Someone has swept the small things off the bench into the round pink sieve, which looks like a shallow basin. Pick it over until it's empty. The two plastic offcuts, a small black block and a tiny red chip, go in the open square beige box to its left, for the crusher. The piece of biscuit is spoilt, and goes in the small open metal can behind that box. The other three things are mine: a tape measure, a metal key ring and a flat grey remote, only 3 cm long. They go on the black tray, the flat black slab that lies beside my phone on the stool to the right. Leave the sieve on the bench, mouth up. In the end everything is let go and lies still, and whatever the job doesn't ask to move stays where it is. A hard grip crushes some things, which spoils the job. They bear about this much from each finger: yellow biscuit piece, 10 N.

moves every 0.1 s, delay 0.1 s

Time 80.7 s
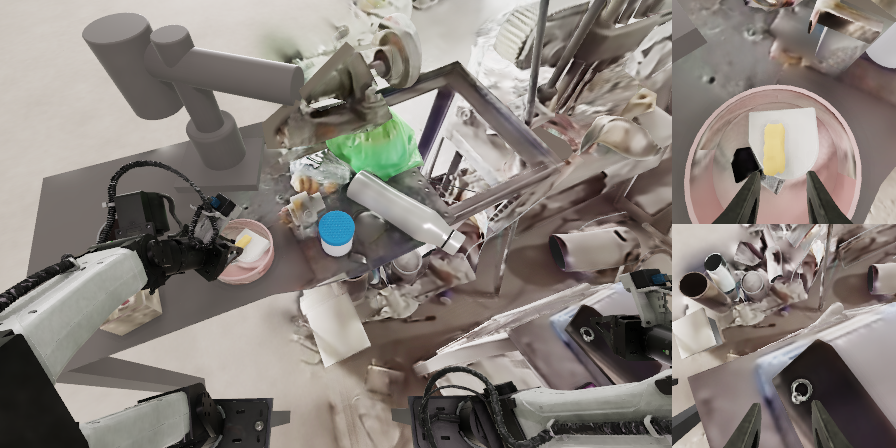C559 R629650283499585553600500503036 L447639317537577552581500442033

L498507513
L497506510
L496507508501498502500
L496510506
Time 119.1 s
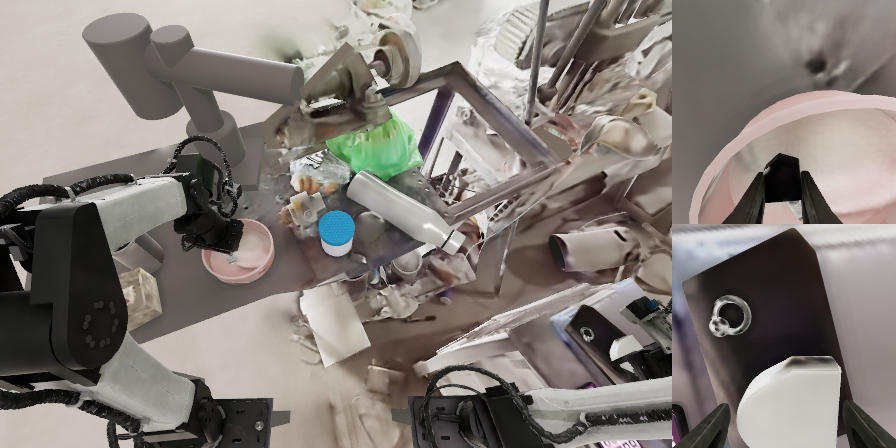C559 R648666269494597523594498533081 L440650324502599517598501479025

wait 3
R501494501 L500489500
R501488501 L500479500
R500480501 L500462500
R500472501 L500446502
R488456505 L487439493502498500500
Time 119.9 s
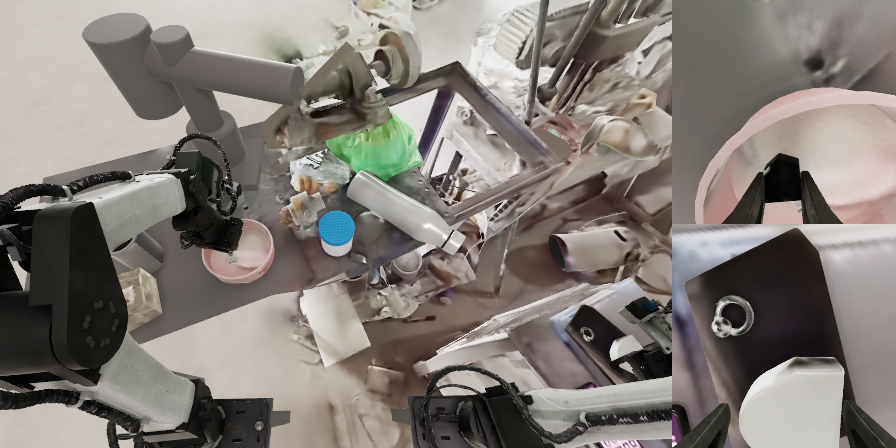C559 R647666269493597522594499533081 L440648324502599515598501479025

R478442510 L475439481503497500500
R469441513500500498460 L467452471502494501500
R458451516500500501460 L462464469502491501500
R455467514499501504469 L466473472502491502500
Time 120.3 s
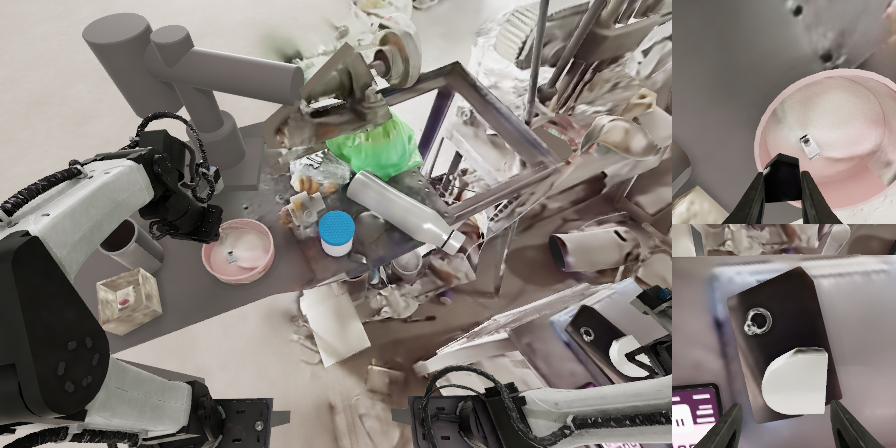C559 R643652271498597523594494534053 L433634321501598519599502485025

R454476513499503506489 L468481471502490502500
R454477513499503505494 L467485469502489503500
R456477513499503503500 L467486470503488503500
R456476514500503502500 L466486472504487504500
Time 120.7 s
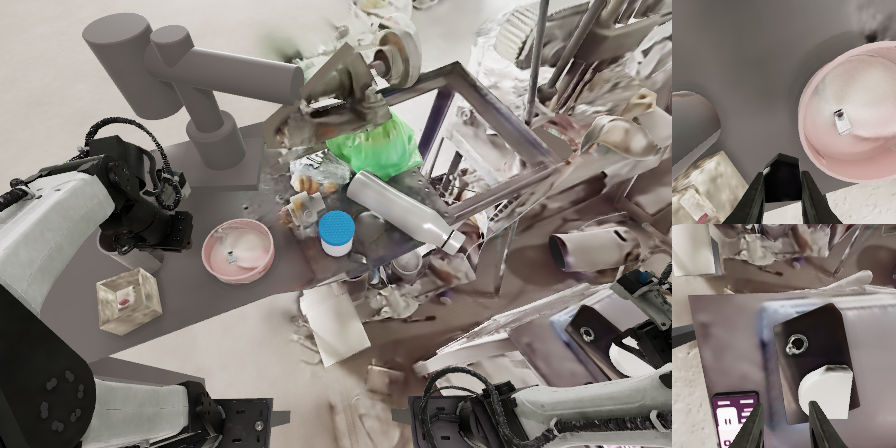C559 R630646275494597523593497536032 L422630313496598520600504499025

R456477514500504502500 L465487474504487505500
R457479513500504503500 L466488475504487505500
R456480513500504503500 L465488475504487505500
R455480512499504503500 L465488476505486506500
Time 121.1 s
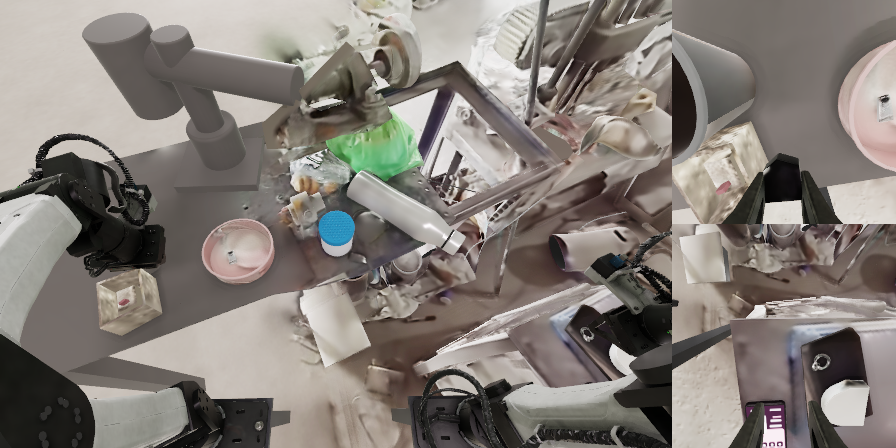C559 R617640280494597523593497536032 L412629304491598520599506515025

R456480512499504503500 L465487478506487507500
R456480511499504503500 L467491481506488507500
R456482510499505503500 L468494484506489507500
R456483509499505503500 L470497486506490507500
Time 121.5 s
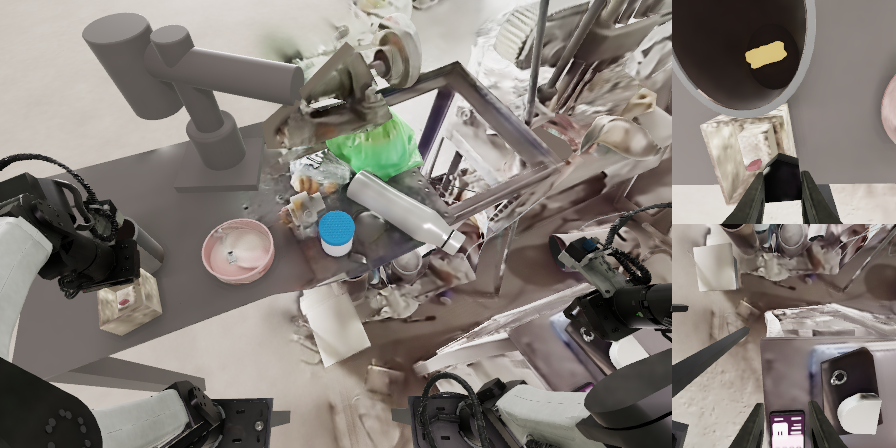C559 R604635284493597523593497537032 L403630296485597519595509530025

R455484508499506503500 L478500492505494506500
R455484508499506503500 L485503497505497506500
R457486507498506503500 L490504502505500506500
R458487507498506503500 L492500502505500505500
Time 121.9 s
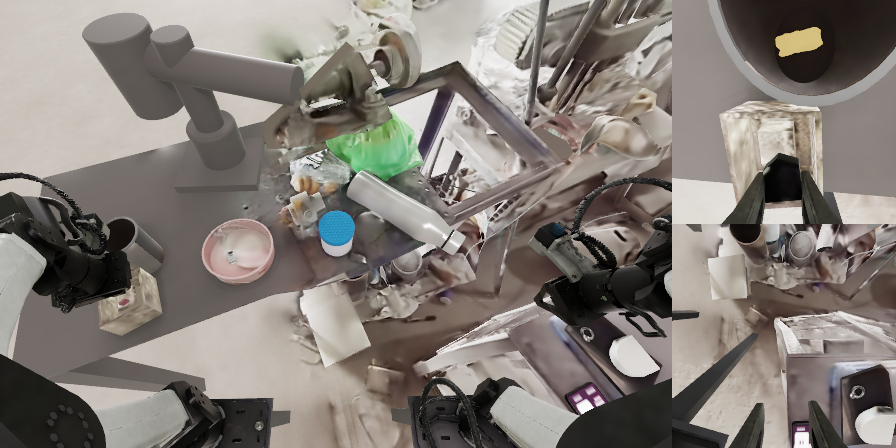C559 R590631289492597524592499538032 L399634293482597518592510537025

R458488506498507502500 L491494503505500505500
R459489505498507502500 L491490503504500505500
R460489505499508501500 L492490502504500504500
R461490506499508501500 L493490501503500504500
